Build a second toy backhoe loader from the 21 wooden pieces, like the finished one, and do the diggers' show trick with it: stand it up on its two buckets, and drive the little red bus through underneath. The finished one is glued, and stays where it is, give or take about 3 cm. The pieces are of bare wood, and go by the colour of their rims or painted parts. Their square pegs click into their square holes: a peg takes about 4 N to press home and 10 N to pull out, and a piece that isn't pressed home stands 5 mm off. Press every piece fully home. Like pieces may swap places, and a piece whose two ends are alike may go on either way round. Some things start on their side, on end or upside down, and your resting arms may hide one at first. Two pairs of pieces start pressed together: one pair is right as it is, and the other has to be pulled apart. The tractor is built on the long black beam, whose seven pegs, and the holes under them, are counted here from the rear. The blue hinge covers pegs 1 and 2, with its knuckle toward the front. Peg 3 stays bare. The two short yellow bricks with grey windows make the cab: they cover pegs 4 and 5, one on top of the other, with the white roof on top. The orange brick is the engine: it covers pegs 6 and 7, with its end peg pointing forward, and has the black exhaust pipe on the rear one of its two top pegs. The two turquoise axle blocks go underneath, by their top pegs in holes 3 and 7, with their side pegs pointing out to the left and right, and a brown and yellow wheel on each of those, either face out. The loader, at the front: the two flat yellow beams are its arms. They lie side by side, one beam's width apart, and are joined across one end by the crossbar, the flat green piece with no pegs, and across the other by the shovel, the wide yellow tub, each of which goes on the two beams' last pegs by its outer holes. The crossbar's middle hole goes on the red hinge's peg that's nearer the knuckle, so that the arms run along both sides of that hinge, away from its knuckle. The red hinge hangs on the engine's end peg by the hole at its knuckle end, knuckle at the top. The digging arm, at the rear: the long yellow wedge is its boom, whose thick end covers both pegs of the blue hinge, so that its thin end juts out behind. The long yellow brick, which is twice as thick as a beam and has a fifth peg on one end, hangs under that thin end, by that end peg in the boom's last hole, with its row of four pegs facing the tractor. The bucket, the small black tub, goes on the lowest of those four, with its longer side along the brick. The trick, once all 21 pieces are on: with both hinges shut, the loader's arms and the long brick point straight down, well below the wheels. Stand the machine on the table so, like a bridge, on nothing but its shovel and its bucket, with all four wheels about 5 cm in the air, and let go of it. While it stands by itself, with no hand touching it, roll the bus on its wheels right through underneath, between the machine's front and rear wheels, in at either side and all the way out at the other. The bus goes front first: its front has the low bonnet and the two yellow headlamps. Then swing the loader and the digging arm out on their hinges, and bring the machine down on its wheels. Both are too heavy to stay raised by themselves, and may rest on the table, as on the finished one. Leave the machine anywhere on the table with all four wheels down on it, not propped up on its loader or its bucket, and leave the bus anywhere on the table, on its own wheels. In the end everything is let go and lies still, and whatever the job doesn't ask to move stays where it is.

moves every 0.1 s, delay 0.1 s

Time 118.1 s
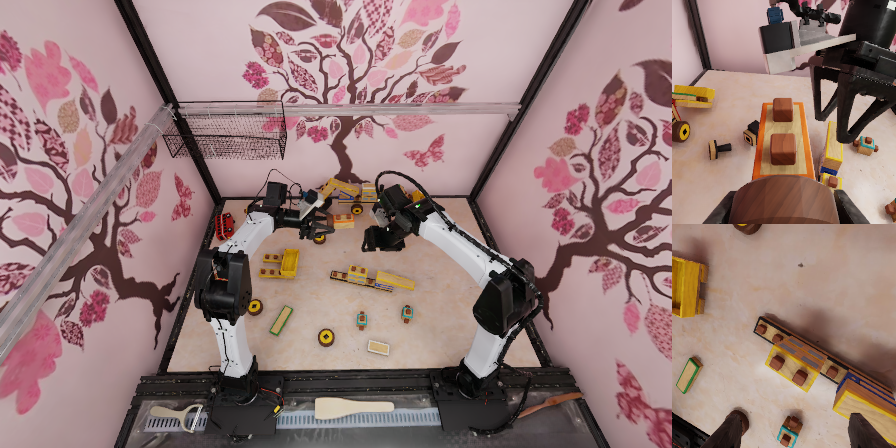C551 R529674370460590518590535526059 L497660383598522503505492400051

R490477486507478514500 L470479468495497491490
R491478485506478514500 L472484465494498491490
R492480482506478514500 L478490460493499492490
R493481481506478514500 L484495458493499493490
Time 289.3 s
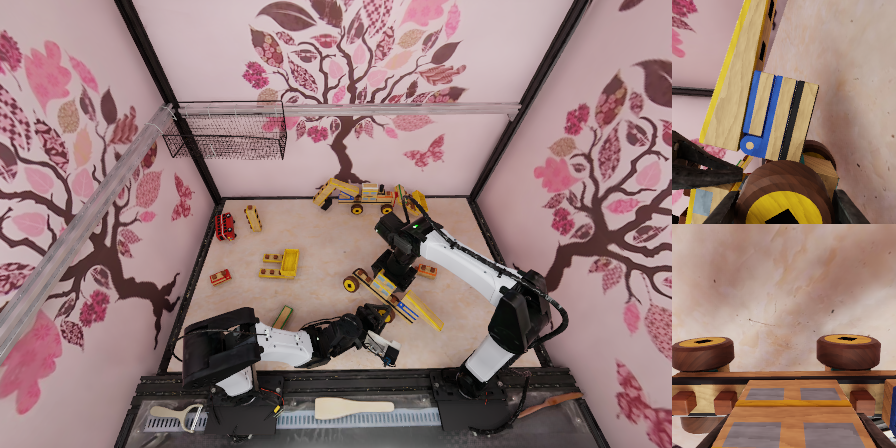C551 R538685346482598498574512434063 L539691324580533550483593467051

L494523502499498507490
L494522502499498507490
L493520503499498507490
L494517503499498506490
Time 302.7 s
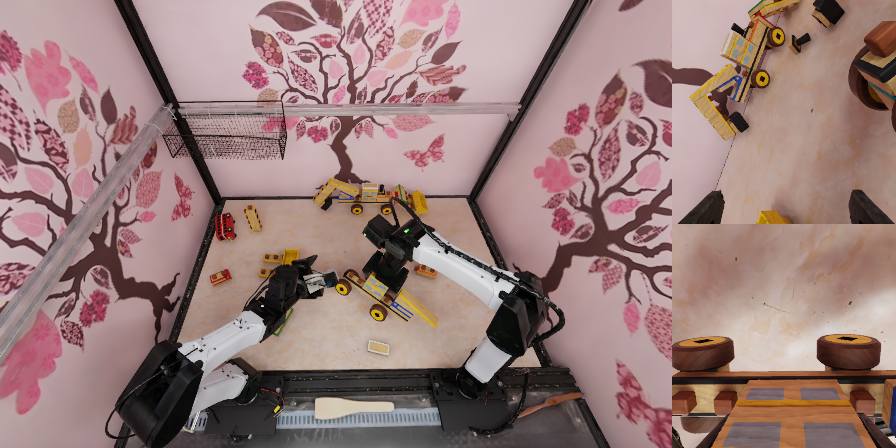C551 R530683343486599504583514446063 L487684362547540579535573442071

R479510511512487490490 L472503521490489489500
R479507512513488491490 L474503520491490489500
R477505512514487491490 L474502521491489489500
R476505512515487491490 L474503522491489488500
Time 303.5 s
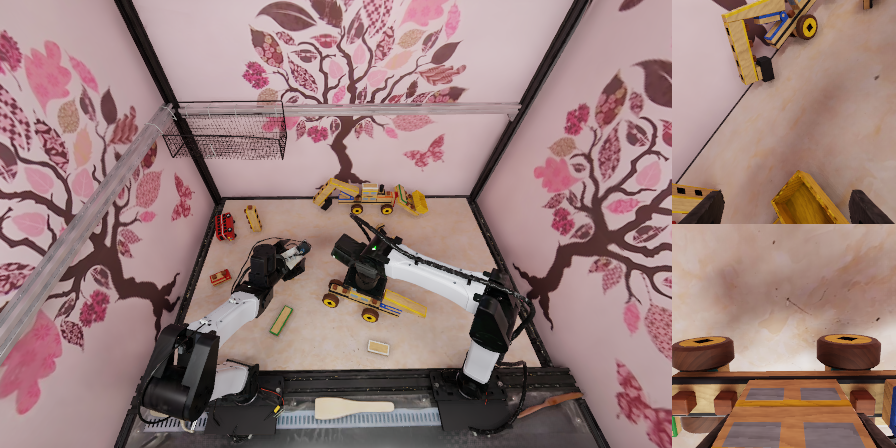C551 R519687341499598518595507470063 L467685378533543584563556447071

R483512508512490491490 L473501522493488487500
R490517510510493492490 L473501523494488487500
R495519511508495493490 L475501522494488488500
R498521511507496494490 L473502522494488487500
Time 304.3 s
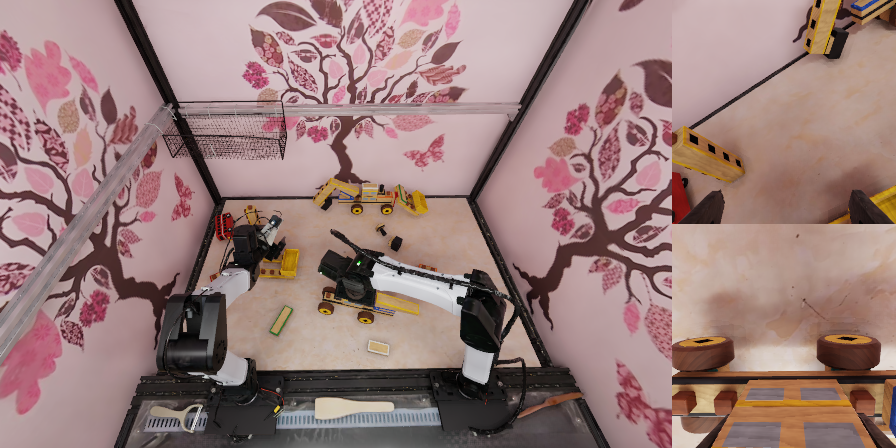C551 R515694340503597524598503478063 L447684395518544588586536464071

R499516508504498495490 L474502520495488487500
R499514507504498495490 L472503521495487486500
R500512507504498495490 L471505521494486485500
R500510507504498495490 L475507518494487487500
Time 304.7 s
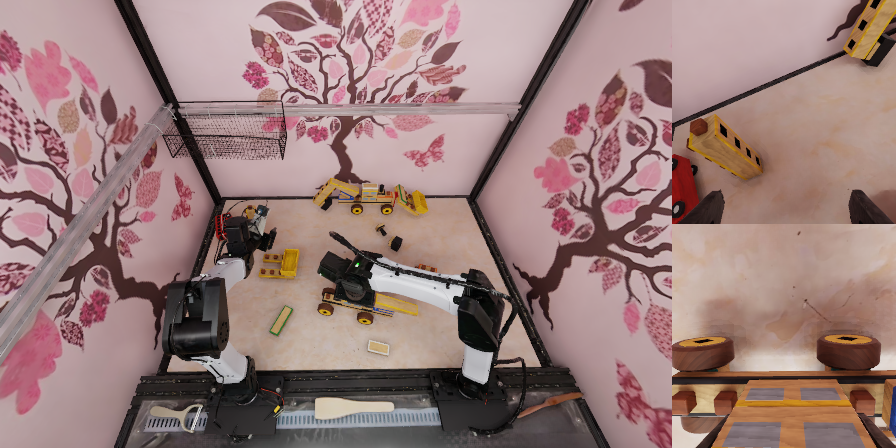C551 R514695340503597524598503478063 L438684404511544589594525475071

R500510507504498495490 L473507519494486486500
R500510507504498495490 L472507518494486486500
R500509507504498495490 L472507517495486487500
R501508506504498495490 L474508514495487488500
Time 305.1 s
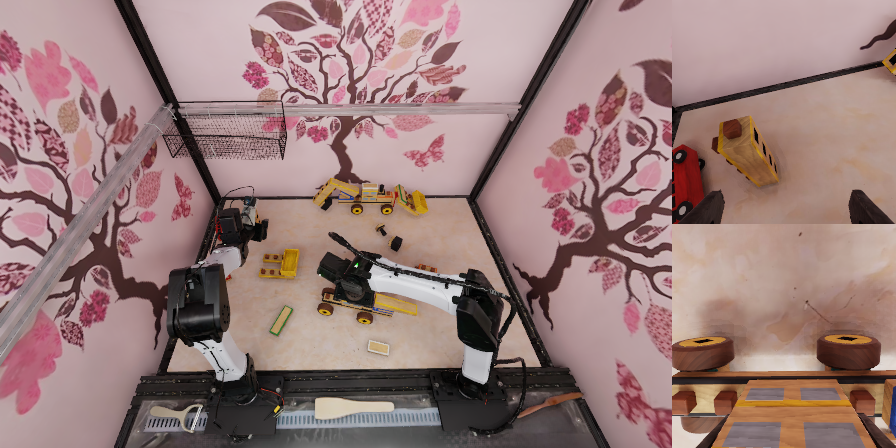C551 R514697340504597525598502479063 L429684411506545589598513487071

R501504505503498497490 L479508510495488490500
R501500504 L482508509495489492500
R501500503 L484507507496491493500
L487507504496492494500
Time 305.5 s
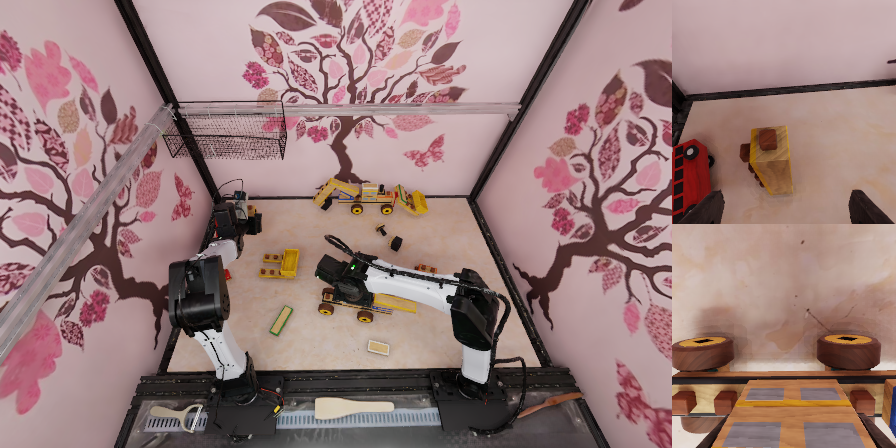C551 R514698341506596528598500481063 L424684416502546589600505495071

L491509503496494496500
L495510504496495497500
L497511505496496498500
L498511505496497498500
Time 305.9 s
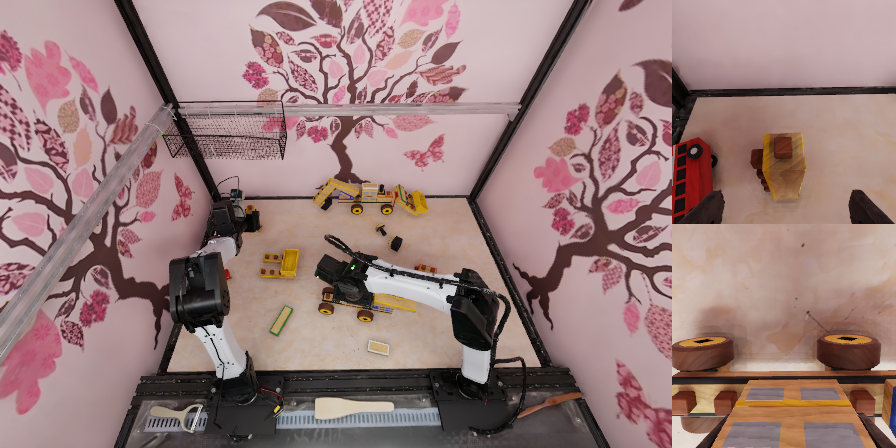C551 R514698342506596528598500481063 L422686418501547588600502498071

L499511505496497498500
L499509503497497499500
L499507501497497499500
L499506499497498500500
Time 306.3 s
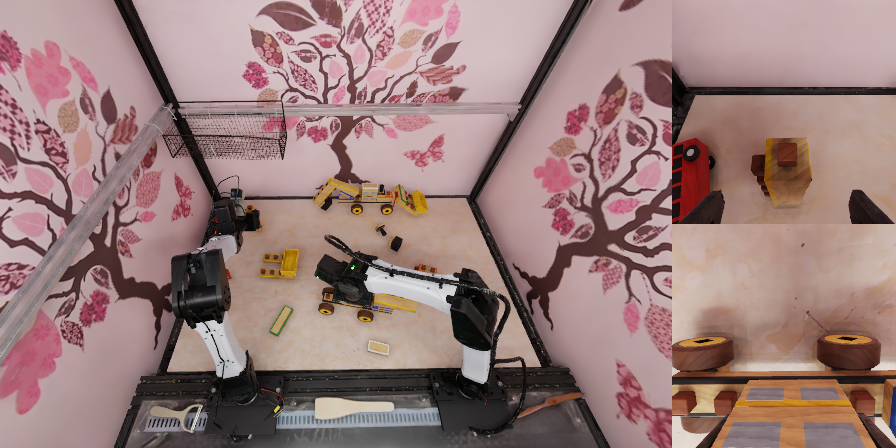C551 R514698342506596528598500481063 L421687419500548588600501499071

L499504498497498500500
L499505498497498500500
L500505498497498500500
L499504499
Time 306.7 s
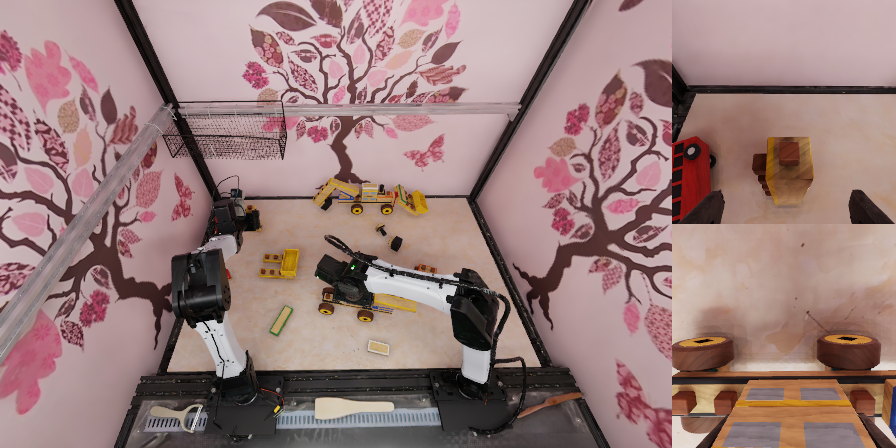C551 R514698342506596528598500481063 L421687419500549587600501500071

L499503499
L500502500
hold
hold
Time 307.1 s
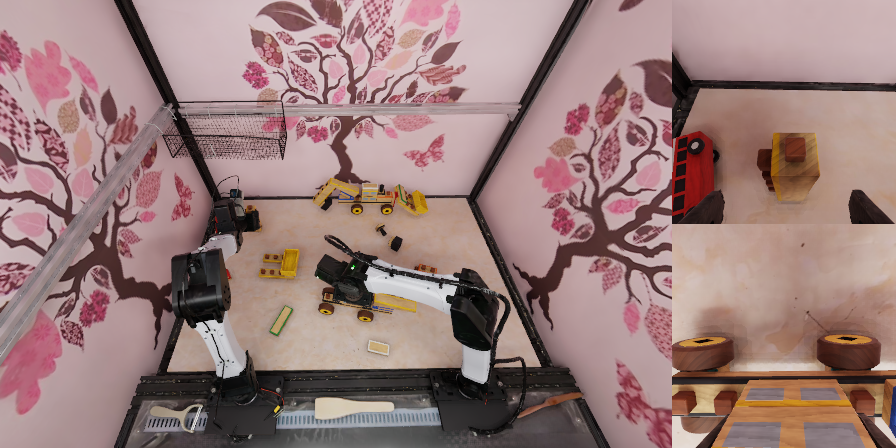C551 R514698342506596528598500481063 L420688419498550586600501502071

hold
hold
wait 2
R500500499500501500525 L501496506502500500500
R500500499500501500525 L500493512503500500500
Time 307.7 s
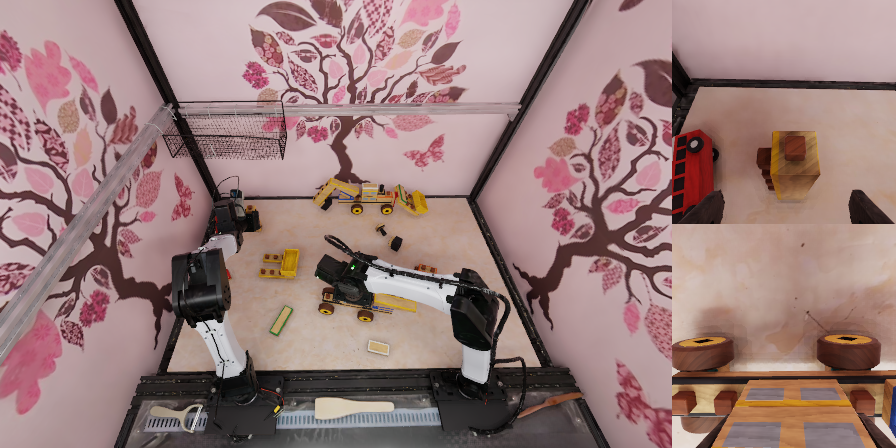C551 R514698342506596528598500481066 L420688419498551586600501502071

R500500500500501500518 L500497517503500500500
L499501519
R497489499501500502500 L499507519
R494478498502500503500 L499509518
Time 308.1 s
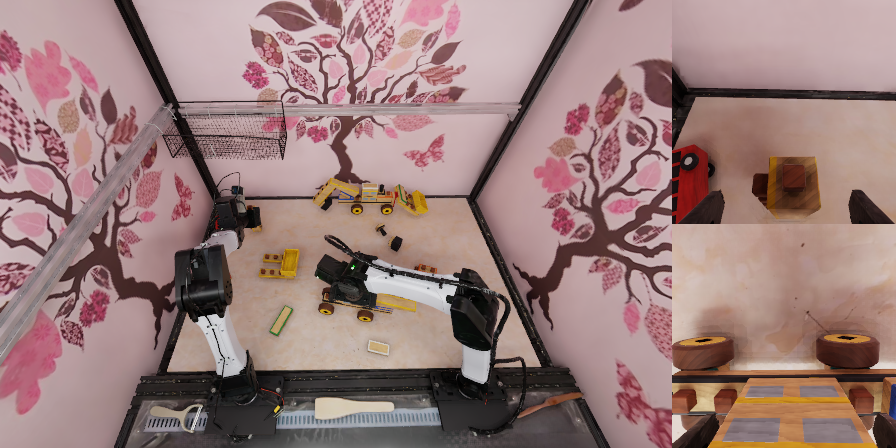C551 R514698342506596528598499481087 L420689425498549587600500502071

R495471496 L499505515
R495467494501500502500 L499501512
R498468491 L499501506
R501470491 L499503501501500500500
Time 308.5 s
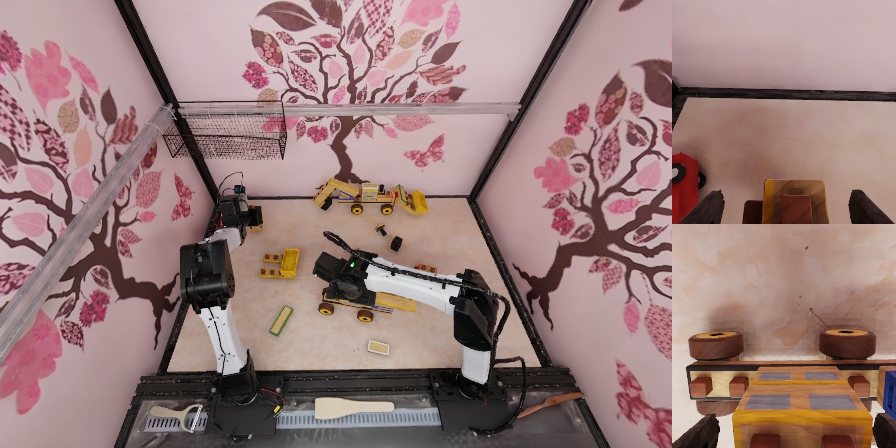C551 R513692341505596528598500481087 L420692428498550587600500502071

R502474491 L500505498
R502478493 L500506498
R501479494 L500506498
R500479495 L500507498
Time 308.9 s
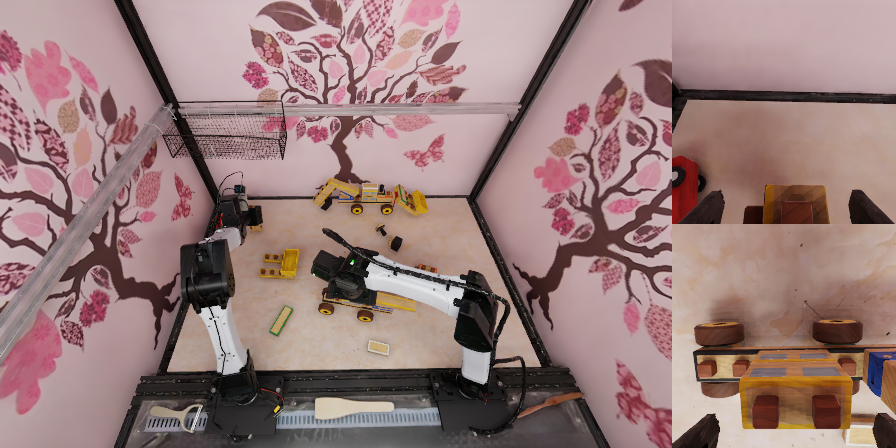C551 R513688339507596527598498481087 L420692429498549587600500502071

R499478495501500502500 L500507497
R499477495 L500506497
R499478496502500503500 L500506498
R500484496 L500507498
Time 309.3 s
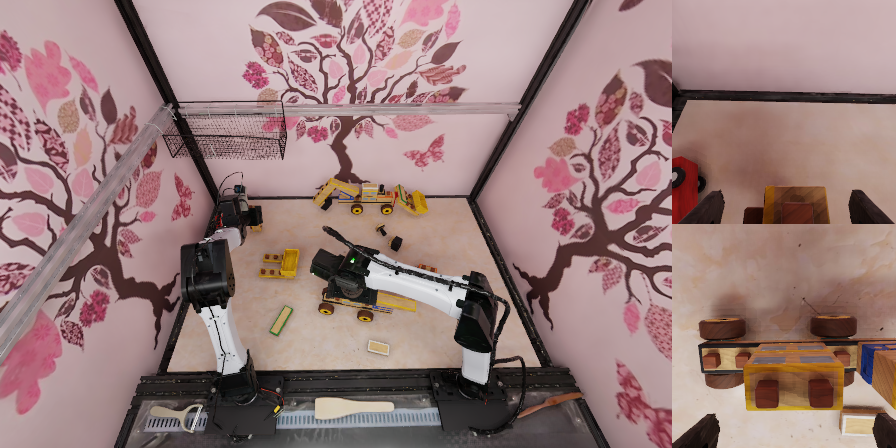C551 R513686338507596527598498481087 L420692429498549587600500502071

R500486497 L500507498
R499486498502500503500 L500507498
R498486499502500503500 L500504499
R498486499502500503500 L500502499
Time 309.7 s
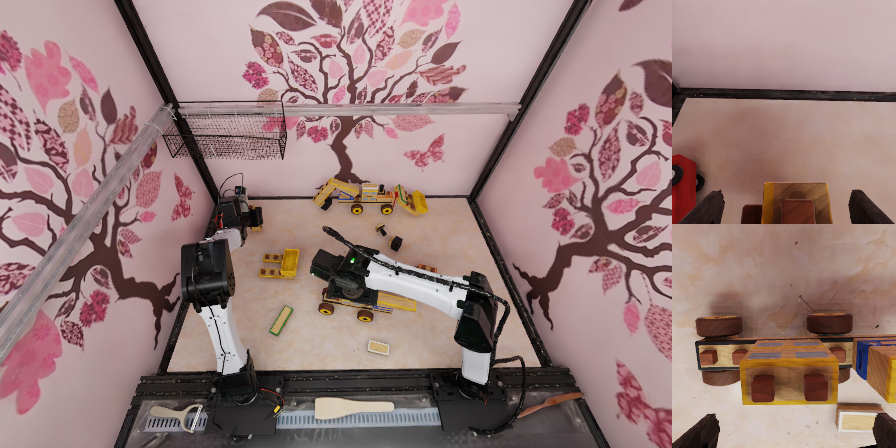C551 R514685337508596526598497481087 L420694429498549587600500502071

R498486499502500503500
R498488499502500503500 L500502499499500500460
R500492500 L500501499499500500460
R500496501 L500501500499500500475
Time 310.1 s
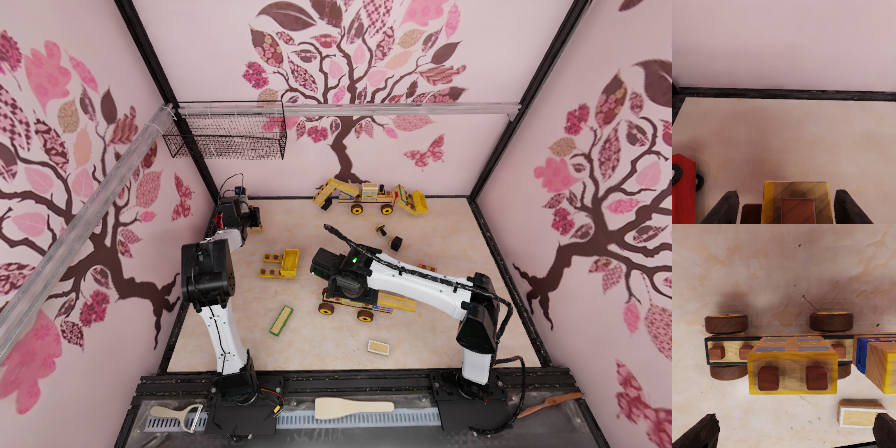C551 R513682337506596528598500482087 L420694429498549587600500502042

L500501500499500500487
L500501500499500500487
L500500500499500500487
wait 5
L500485502502500500490
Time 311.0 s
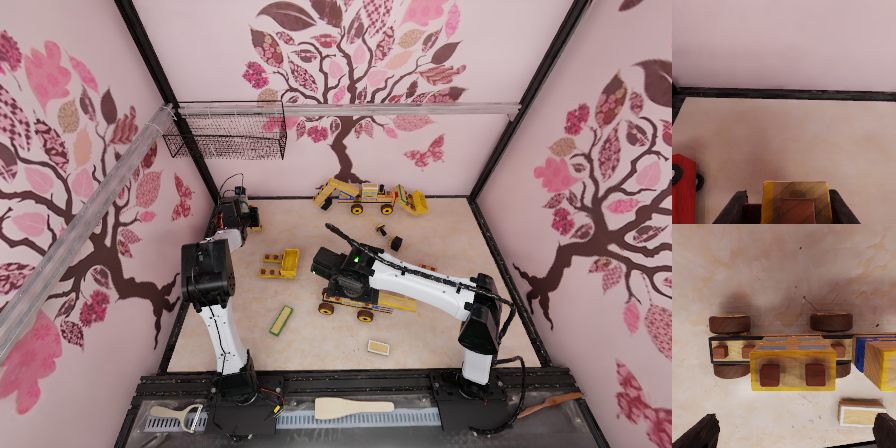C551 R513681337505596528598500482087 L420694429498549587600500502042

L500470504504500501490
L500456506507500501490
L499453506509500501490
L512456498509505505490
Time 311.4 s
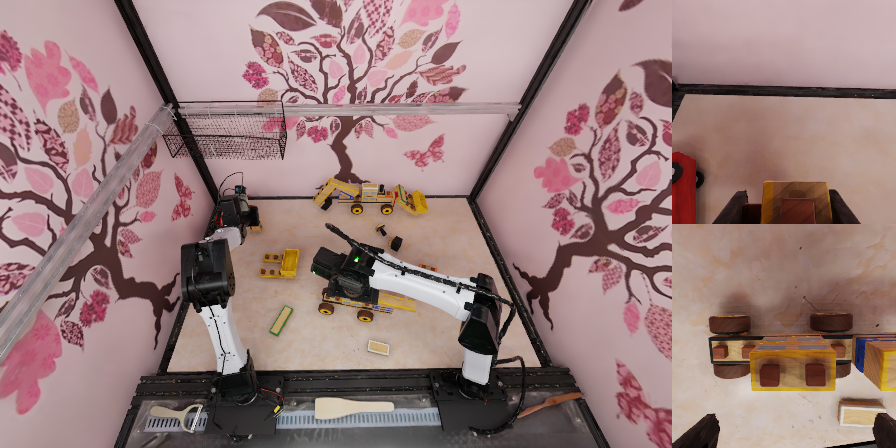C551 R513681337505596528598500482087 L420693429499552586600500502042

L525460488509509507490
L528462485508510508490
R507498502500502501472 L535468482509513510490
R514495505500503502472 L537471482510515512490
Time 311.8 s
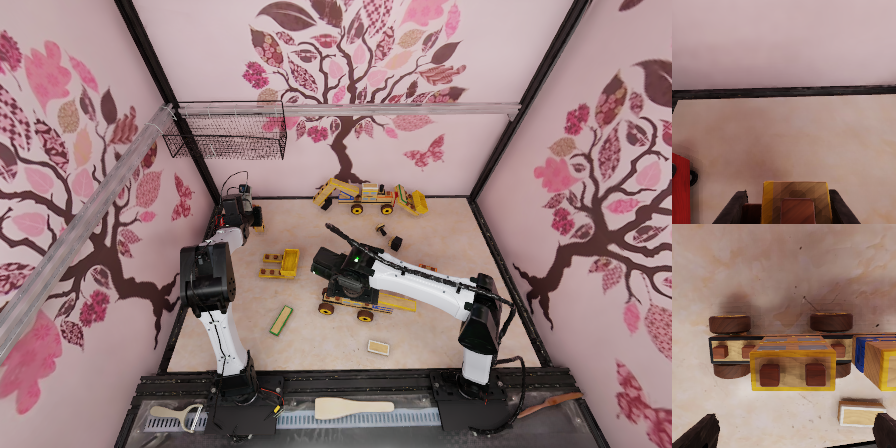C551 R513681337505596528598500482074 L427689425502551586600504495042

R517493505500504503485 L534474482510515512490
R528493508499506504500 L537470484512516512490
R534495510498507505500 L538465485514517512490
R533498508497507505500 L535465486515516511490
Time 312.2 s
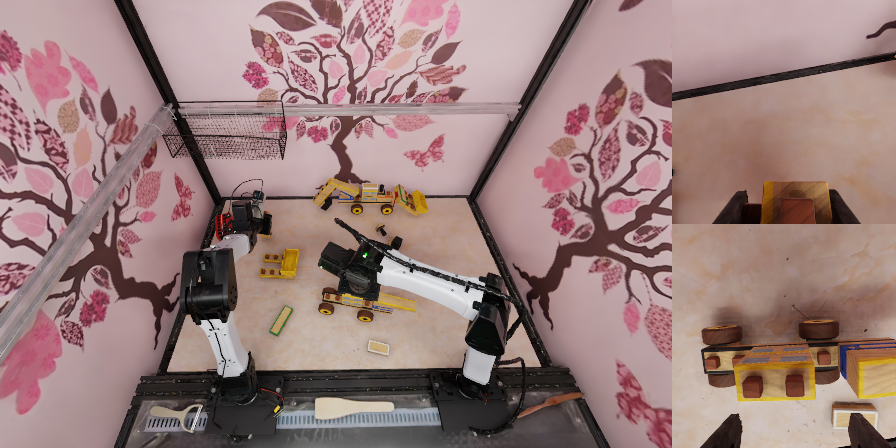C551 R521679340506596529597502475059 L438691418509553584597513481042

R533499508496506506500 L537465485515517511490
R533500508496506506500 L538466485515517512490
R533501508496505506500 L536468485515516511490
R534501509497505507500 L538468484515517511490
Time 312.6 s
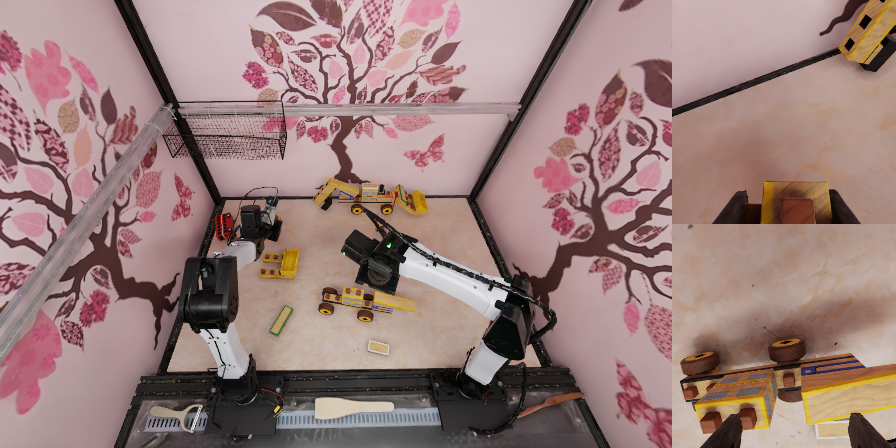C551 R532679344506596527594504465059 L448690412516551584592522469042

R534501508497505507500 L538468483516517511490
R532501507497504507500 L535469484515516510490
R531501508498504508500 L538469483516516510490
R531501509498504508500 L539469482516517510490
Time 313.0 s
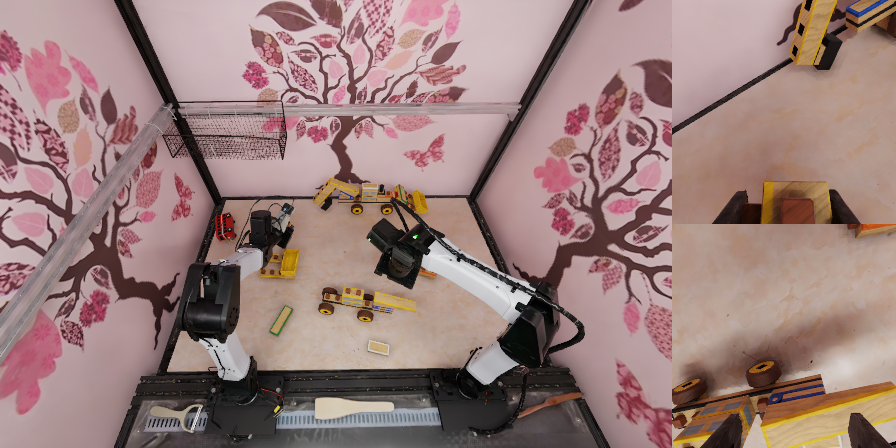C551 R546678349504597526589508455059 L461689406525550583583533455042

R527502507498503507500 L536470483516515508490
R523501506499502507500 L537470482516516508490
R518502504499501507500 L537470482517516508490
R515503503499500506500 L535471482516515508490
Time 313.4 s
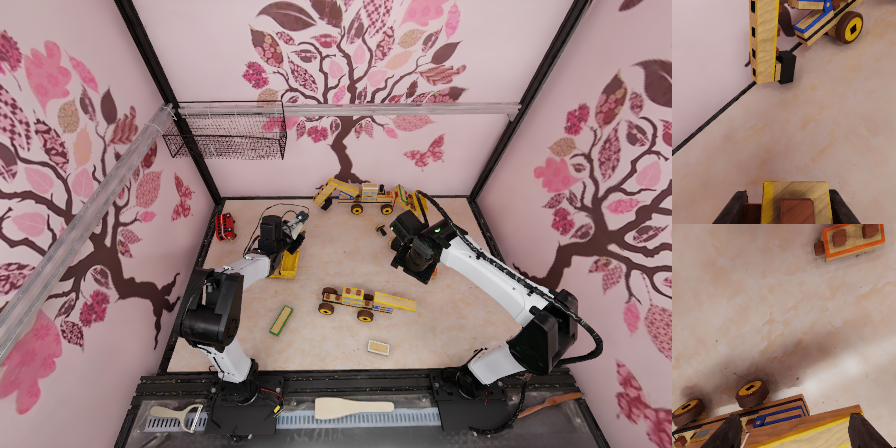C551 R557677353502597525584511448059 L472688399534548581572543445042

R512503503499499506500 L537471481517515508490
R509504503499499505500 L538471481517515508490
R507504502499499505500 L534472483517514507490
R497496505500496505500 L534473483517514507490
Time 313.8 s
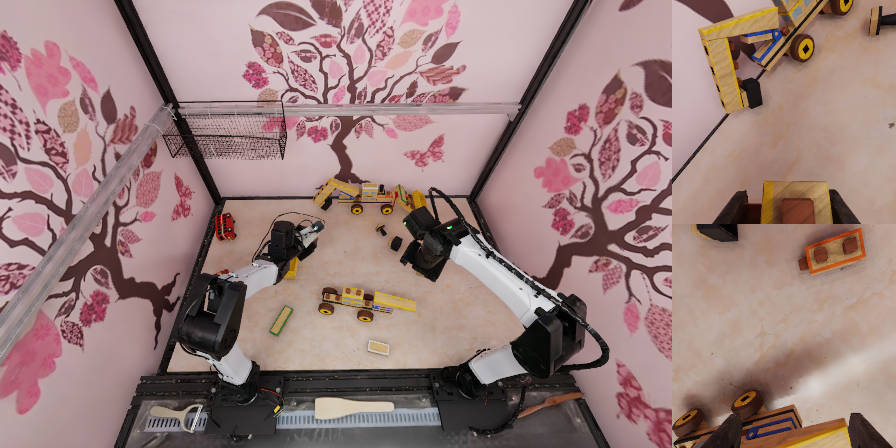C551 R562677355502597525582513445059 L485687393543546577557552437042

R488488508501492504500 L533473482517514507490
R483484510501491504500 L531474483517513506490
R478481516500487503500 L533475482517513506490
R474484516498484501500 L534477482517513506490
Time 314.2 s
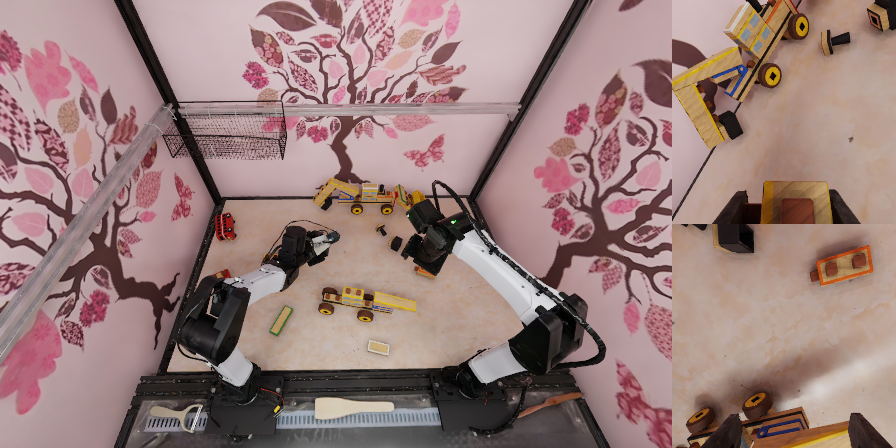C551 R560672359499596528584516448059 L496686386551545573543560433042

R474487515497483501500 L532478483516512505490
R470491514497481500500 L534476483517512505490
R469494515497479500500 L534475483518512504490
R469497515497479500500 L532475484518511504490
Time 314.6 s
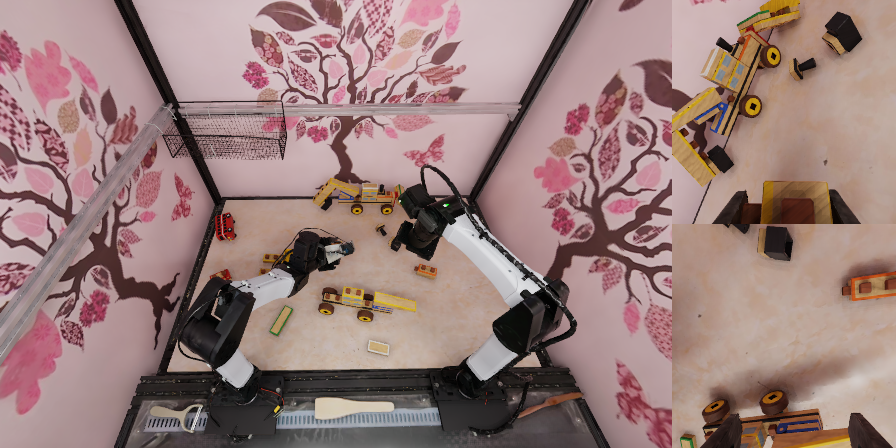C551 R553666367496596529591515461059 L508686380558544569528568433042

R467500515498478500500 L534475484518512503490
R466502515498478500500 L534477484518512504490
R467502514498479500500 L532477486517511503490
R464506515498477500500 L532480486516511503490
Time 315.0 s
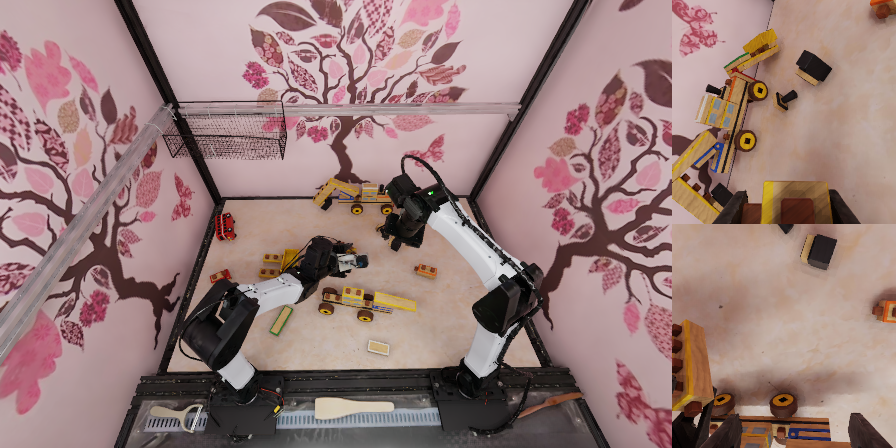C551 R545665373494596528596514476059 L517685373564542564515575436042

R461510516498475499500 L532482487515511502490
R468510510498479500500 L525481494513508500490
R466514510498478500500 L522479496513507499490
R467515508498478500500 L518477499513505498490
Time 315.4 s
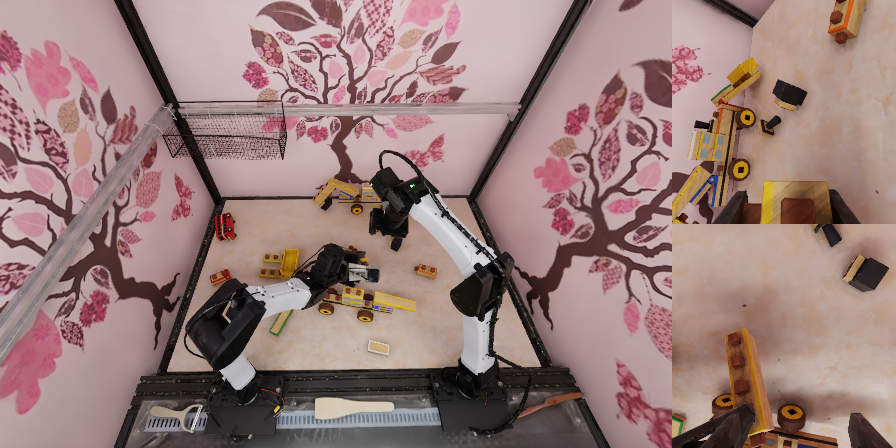C551 R536668379491596527599511496059 L526687367569543558502579439042

R468513510498480501500 L516477500512504497490
R470517506498482501500 L513477502510503496490
R475519502497484500500 L508476505509502495490
R478517501498486501500 L506475507509501495490
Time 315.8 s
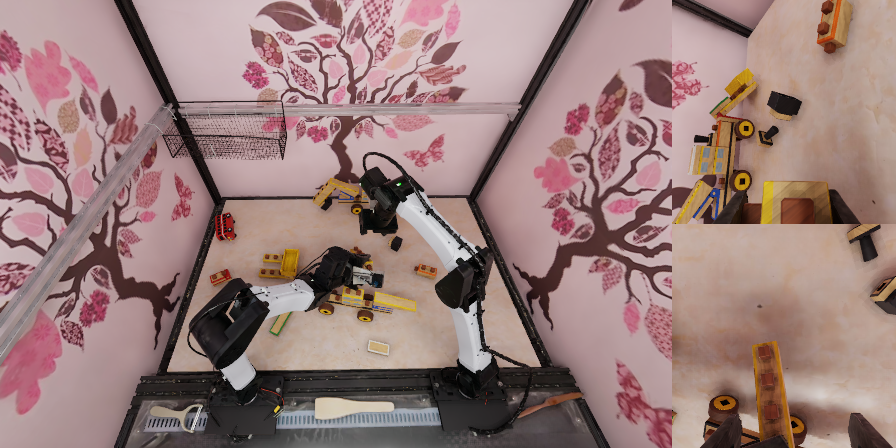C551 R529672383489596525599509510059 L528687365570543557498581442042

R479515502498487502500 L506475507508500494490
R482511501499490503500 L506475507508500494490
R484510502499492503500 L505476506508500494490
R484510501499493504500 L505478506507500495490
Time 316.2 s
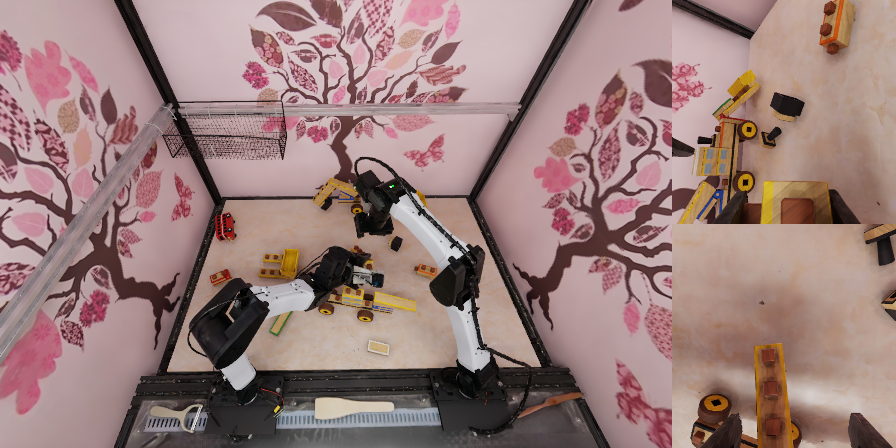C551 R527675384489596524598507517059 L529685366571541558498583444042

R485513501499494504500 L503483504505500496490
R485515502499495504500 L502487502504500497490
R486518501498495503500 L500492501
R486514500498495503500 L499496500
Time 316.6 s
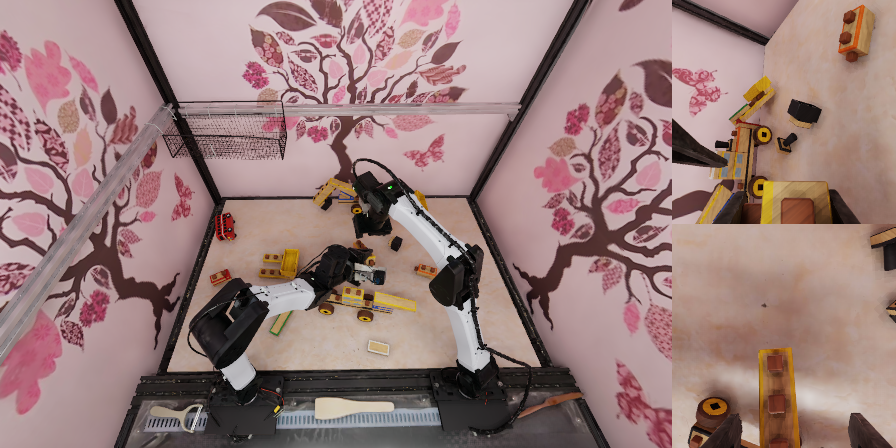C551 R526677385489596524598507519059 L530682367572536560501585447042

R487512499498495503500 L499498499
R488512498498496503500
R489512498497496503500
R489511497497496503500
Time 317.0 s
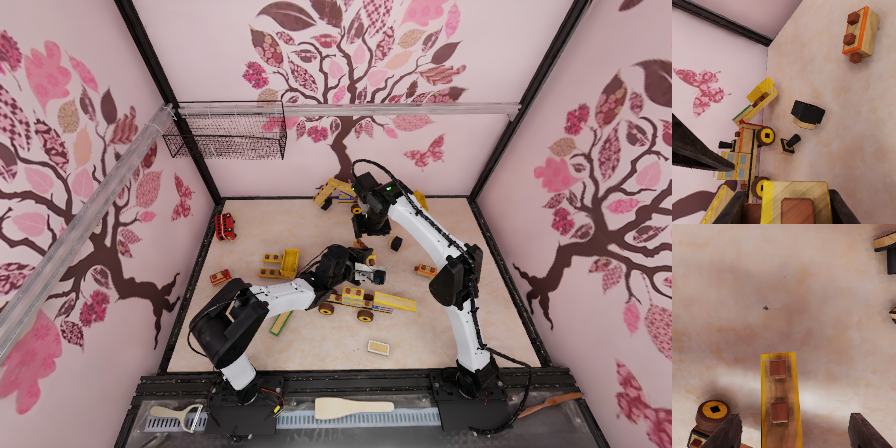C551 R525677385488596525598507519059 L530681367572535560501585448042

R489509498498496503500
R490509498498497502500
R493507498498497502500
R496504499 L499502499
